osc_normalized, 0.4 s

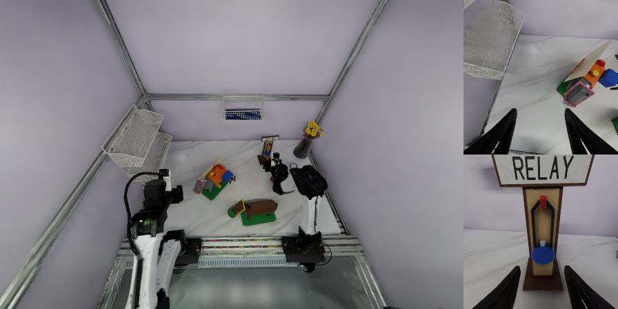R 496 -206 96, 99 14 -10, 14 -99 -1, 63. L 202 325 249, 77 8 -64, 10 -99 0, 71. Camera -125 63 892, 63 -2 -77, -1 -100 1

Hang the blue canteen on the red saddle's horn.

[0.076, 0.010, -0.004, 0.014, -0.023, -0.001, -0.33, 0.002, 0.005, -0.003, 0.000, -0.001, 0.002, -0.50]
